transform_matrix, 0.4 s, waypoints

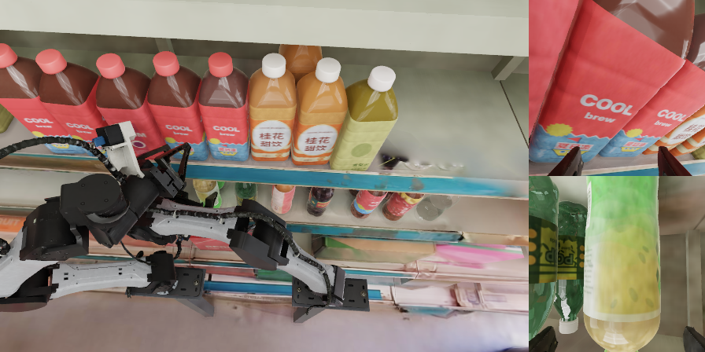R 215 146 488, 84 -26 -48, 28 96 -2, 91. L 166 136 756, 92 -37 -13, -25 -81 53, 55. Camera -146 -45 1236, 49 2 -87, 6 -100 1
right matrix: -0.468 0.285 0.836 0.215 0.125 0.959 -0.256 0.146 -0.875 -0.015 -0.485 0.488; gripper: 0.091
left matrix: 0.304 -0.246 0.920 0.166 0.459 -0.809 -0.367 0.136 0.835 0.534 -0.133 0.756; gripper: 0.055

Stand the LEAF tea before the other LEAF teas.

right matrix: -0.476 0.289 0.831 0.212 0.109 0.957 -0.270 0.149 -0.873 -0.038 -0.487 0.478
left gripper: 0.056
